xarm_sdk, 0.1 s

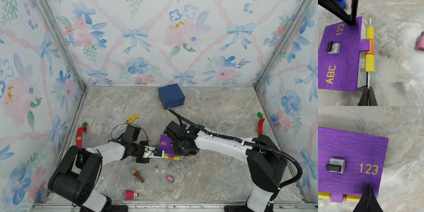R 256 -37 61, 25 0 -97, 0 -100 0, 0. L 245 88 39, 11 -73 -68, -94 15 -31, 3. Camera -119 70 881, 62 0 -78, 0 -100 0
right.set_servo_cartesian([255.8, -37.3, 61.1, -179.9, -14.2, -0.2])
right.set_gripper_position(0)
left.set_servo_cartesian([244.8, 87.6, 39.4, -155.5, -41.9, -116.1])
left.set_gripper_position(26)

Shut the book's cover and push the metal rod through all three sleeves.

right.set_servo_cartesian([258.9, -38.3, 92.8, -179.6, -15.6, 0.2])
right.set_gripper_position(118)
left.set_servo_cartesian([244.6, 87.4, 39.4, -155.5, -41.9, -116.1])
left.set_gripper_position(0)
